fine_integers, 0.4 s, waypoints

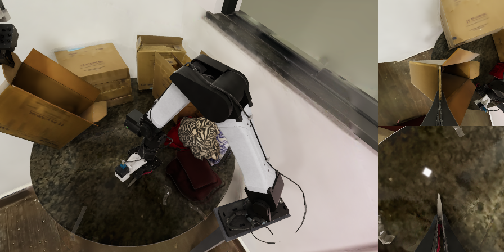R 243 -28 24, -26 38 -89, 83 55 -2, 10. L 463 231 338, 32 -3 -95, -10 -100 0, 2. Camera -65 -1 673, 56 -33 -76, -32 -93 16
24265,-2833,2381,-12843,-23733,-2926,969,46284,23129,33756,30788,-1477,5070,193

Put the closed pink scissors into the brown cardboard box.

26296,-4101,9387,-12618,-23725,-3076,354,46312,23204,33680,30784,-1546,5056,0
